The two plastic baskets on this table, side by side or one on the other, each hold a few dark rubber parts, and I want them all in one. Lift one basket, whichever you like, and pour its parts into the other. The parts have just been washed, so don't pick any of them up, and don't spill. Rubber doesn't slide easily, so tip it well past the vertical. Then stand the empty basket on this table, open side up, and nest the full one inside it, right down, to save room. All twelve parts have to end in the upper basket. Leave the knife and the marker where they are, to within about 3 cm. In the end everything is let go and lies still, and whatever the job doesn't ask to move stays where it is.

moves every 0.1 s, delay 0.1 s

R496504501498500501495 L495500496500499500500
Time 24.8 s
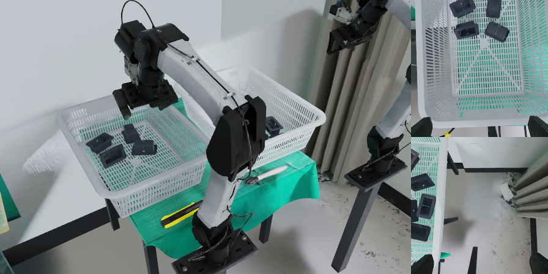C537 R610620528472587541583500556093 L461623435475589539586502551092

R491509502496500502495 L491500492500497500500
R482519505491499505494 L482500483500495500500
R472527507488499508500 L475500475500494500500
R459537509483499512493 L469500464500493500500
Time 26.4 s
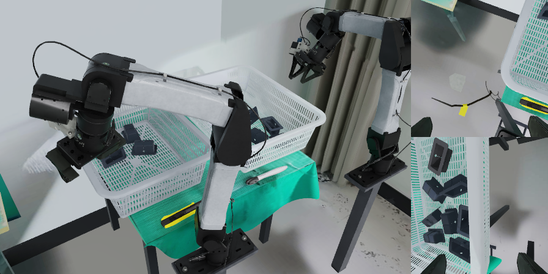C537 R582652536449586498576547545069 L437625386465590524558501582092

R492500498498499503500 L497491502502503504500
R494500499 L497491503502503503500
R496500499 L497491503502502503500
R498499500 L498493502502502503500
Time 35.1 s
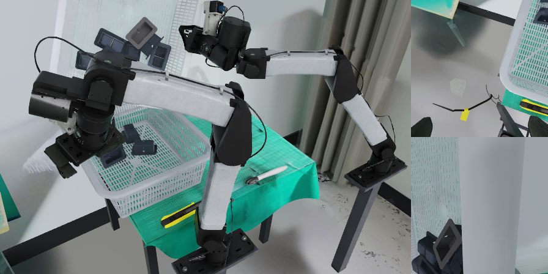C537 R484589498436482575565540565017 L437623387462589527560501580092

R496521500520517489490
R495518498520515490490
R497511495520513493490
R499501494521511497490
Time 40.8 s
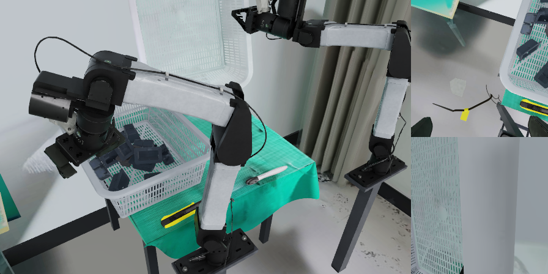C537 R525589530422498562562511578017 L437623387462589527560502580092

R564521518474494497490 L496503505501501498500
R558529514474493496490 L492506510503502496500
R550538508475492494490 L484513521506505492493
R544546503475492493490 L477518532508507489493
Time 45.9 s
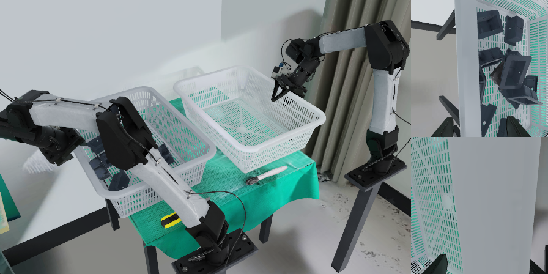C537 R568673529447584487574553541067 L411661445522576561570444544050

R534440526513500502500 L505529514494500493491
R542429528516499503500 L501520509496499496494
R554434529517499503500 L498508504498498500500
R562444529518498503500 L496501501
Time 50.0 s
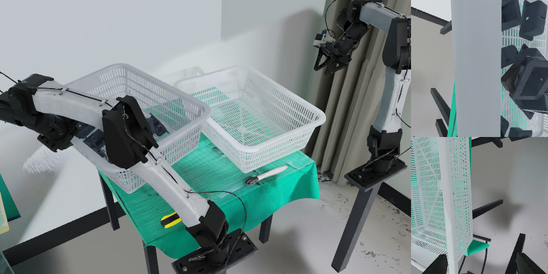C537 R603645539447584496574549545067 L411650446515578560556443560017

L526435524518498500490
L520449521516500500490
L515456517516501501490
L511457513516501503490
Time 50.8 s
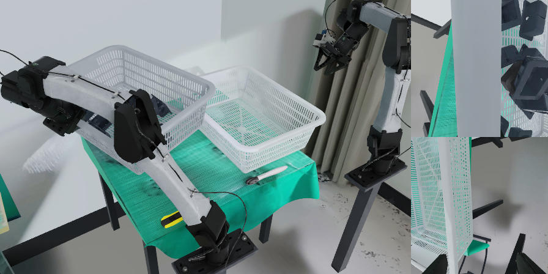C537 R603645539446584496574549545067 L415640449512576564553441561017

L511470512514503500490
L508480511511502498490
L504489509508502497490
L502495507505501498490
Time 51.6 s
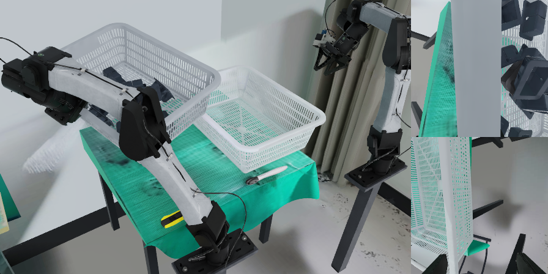C537 R603645538446584496574549545067 L418631451511569571555436553017

L500500503
L501501503502501498490
L500502503502501498490
L505500506501501497490
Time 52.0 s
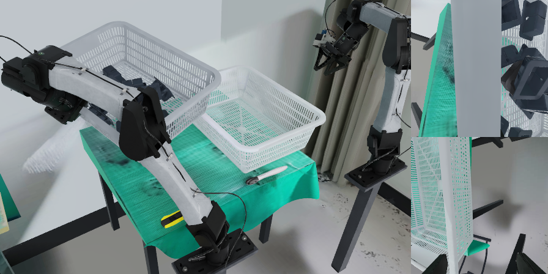C537 R603645538446584496574549545067 L418630452510569572556436553017

L510496509501501498490
L522489517501503498490
L533483522500504498490
L548476528498505500490
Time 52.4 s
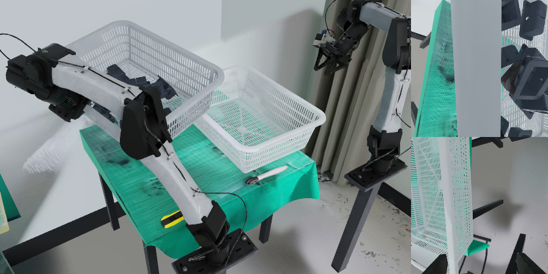C537 R603645538446584496574549545067 L421630455514569571556435552017

L560468531497505501490
L570464531497505502490
L575465530497504502490
L575474529496503501490
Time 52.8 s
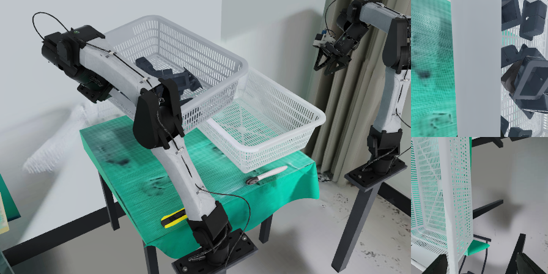C537 R603645538446584496574550545067 L439624468520572567561437549017

L570483529495502502490
L566493527494501502490
L563499526493500502490
L561502525493499503490
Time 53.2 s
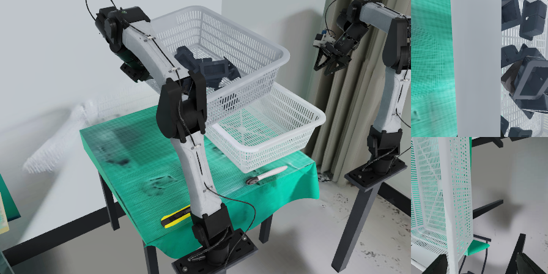C537 R603645538446584496574550545067 L467619481528574562566439544017

L560503525494499505490
L555504523496498506490
L550506522497498507490
L538509519498497507490
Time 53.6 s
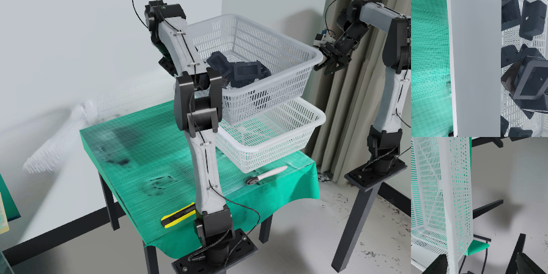C537 R603645538446584496574550545067 L492622492533578553569442543017

L528511517499496508490
L514512514499495508490
L505512511499494508490
L494508509500494508490
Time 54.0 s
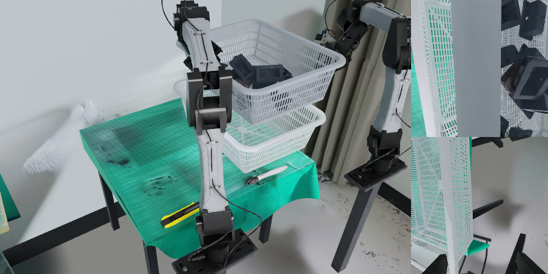C537 R603645538446584496574550545067 L507625496535580550571443541017

L487506508501493508490
L484504507501494508490
L484504507502494508490
L485504507502495508490
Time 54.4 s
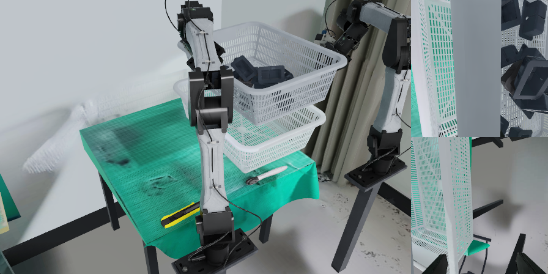C537 R603645538446584496574550545067 L508626497533580549571444543017

L485504507502496507490
L487502504501496507490
L490502502501497505490
L493501502501498504490
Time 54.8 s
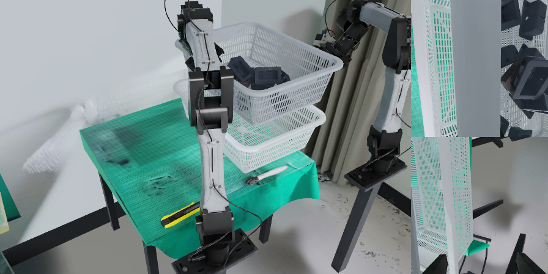C537 R603645538446584496574550545067 L506627498529581551572446544017

L496500500
L498497499
L500496499
L501496499
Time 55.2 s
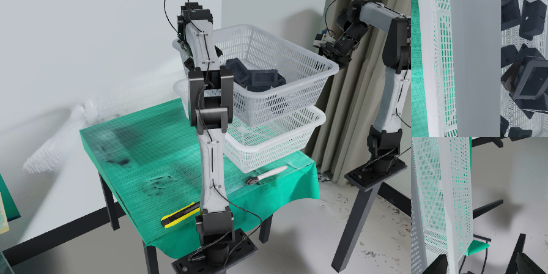C537 R603645538446584496574550545067 L505628499526582551572448546017

L501496499
L501501499
L500506499
L500516497
L501520493
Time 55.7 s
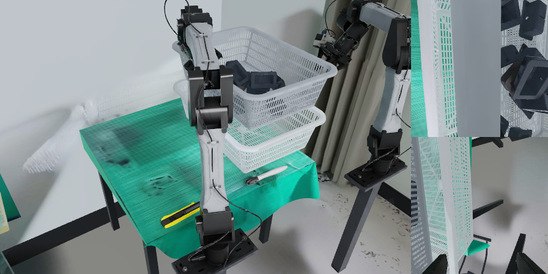C537 R603645538446584496574550545067 L504631500526582551572448546017

L501524492
L500527491
L500530491
L499532491
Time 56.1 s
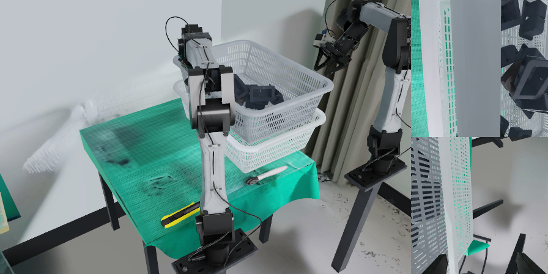C537 R603645538446584496574550545067 L505646499526582551572449546017

L499529492
L499525494
L498513495
L498504496503501501490
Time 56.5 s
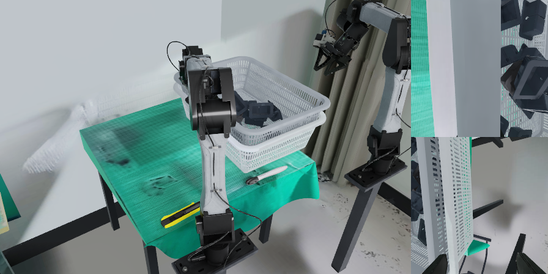C537 R603645538446584496574550545067 L505660498526583549572449547017

L498495497503501501490
L498496497
L498496497
L498496497
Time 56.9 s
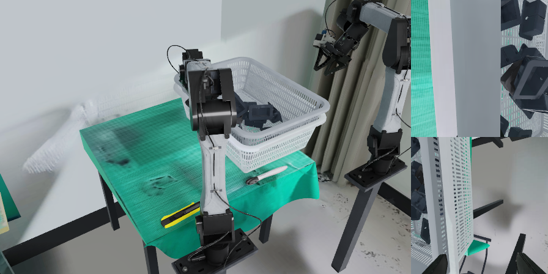C537 R603645538446584496574550545067 L505661498526582551573449546017

L498495497
L498495497
L498496497
L498496498
L498496499
L499497499
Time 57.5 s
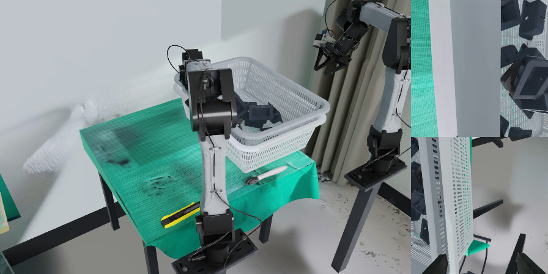C537 R603645538446584496574550545067 L505661497526582551573449545017

L499497500
L499498500
hold
hold
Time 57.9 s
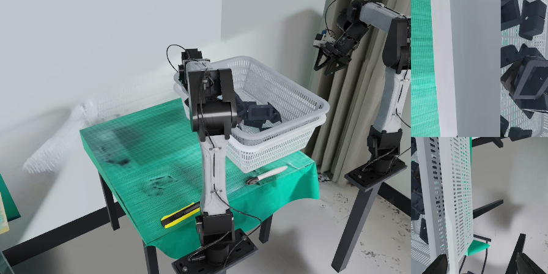C537 R603645538446584496574550545067 L504660497526582551573449545017

hold
L501499500500500499514
L501499500500500499513
L500499500500500500510
L496510501497499504500
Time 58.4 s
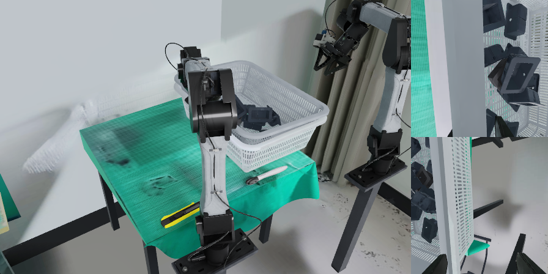C537 R603645538446584496574550545067 L506656497531579554571443542030

L495517501496499505500
L494517501496499505500
L492512499496498505500
L491508496496498505500
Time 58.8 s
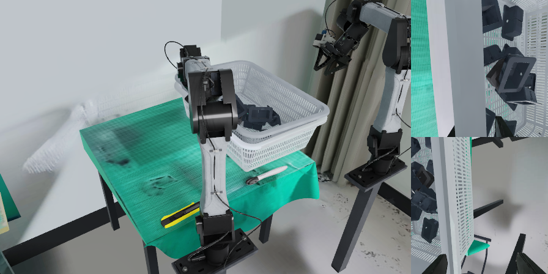C537 R603645538446584496574550545067 L505655497530578554571444542030

L491502494497499504511
L493495492498499502511
L493485487499500502519
L490478481500499501515
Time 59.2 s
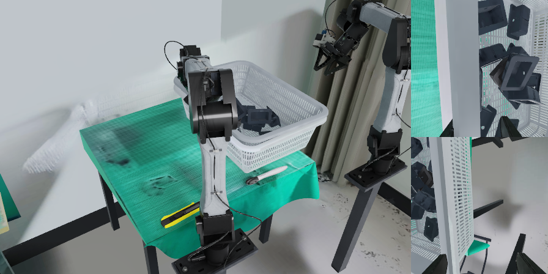C537 R603645538446584496574550545067 L504656495528581552572446545044

L485468469501498502525
L482464460500498502519
L482466457499499502527
L483469460500500502519
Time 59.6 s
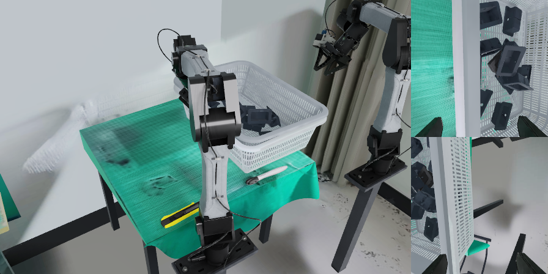C537 R603645538446584496574550545067 L501643485527580554570446546078

L487481469499501502509
L490491476
L494501486497501501500
L495507492496500500500
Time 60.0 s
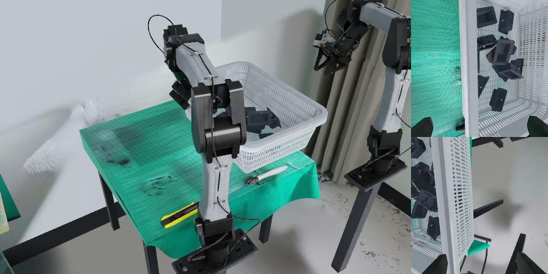C537 R603645538446584496574550545067 L497633475526579556571445544091

L496509495496500500500
L496509496496500500500
L496510496496500501500
L496510496496499501500
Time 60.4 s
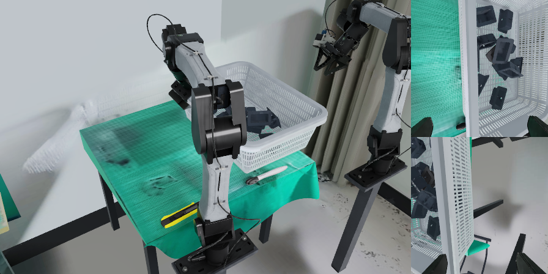C537 R603645538446584496574550545067 L497632474527579556571445544091

L497510497497499501500
L497509498497499501500
L497509498497499501500
L497509498497499500500
L498509498497499500500
L499508499
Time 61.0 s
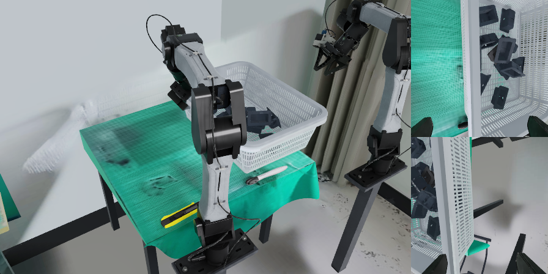C537 R603645538446584496574550545067 L496633474526579555571446545091

L500505500
L500503500
L500503500
L501502501
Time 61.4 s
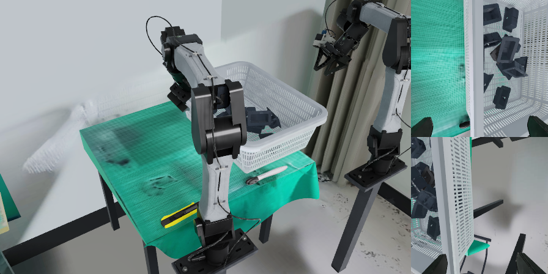C537 R603645538446584496574550545067 L496634473525580554571447546091

L501502501
hold
hold
hold
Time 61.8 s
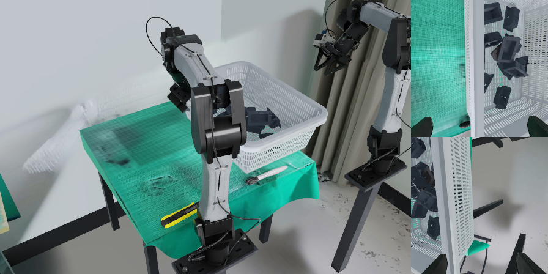C537 R603645538446584496574550545067 L496635474526581553571447546091

hold
hold
hold
hold
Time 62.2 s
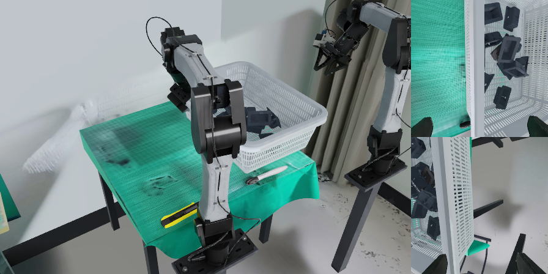C537 R603645538446584496574550545067 L496635474526581553571447546091

hold
hold
hold
hold
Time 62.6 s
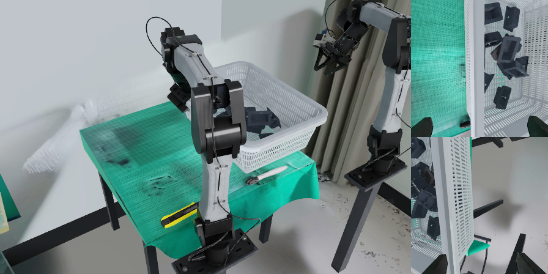C537 R603645538446584496574550545067 L496635474526581553571447546091

hold
hold
hold
hold
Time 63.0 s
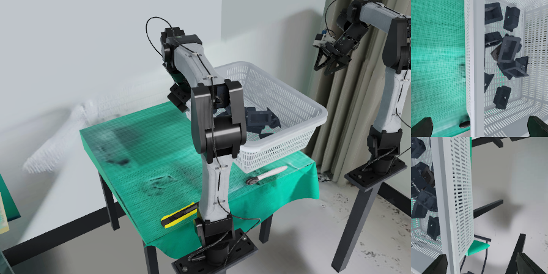C537 R603645538446584496574550545067 L496635474526581553571447546091

done
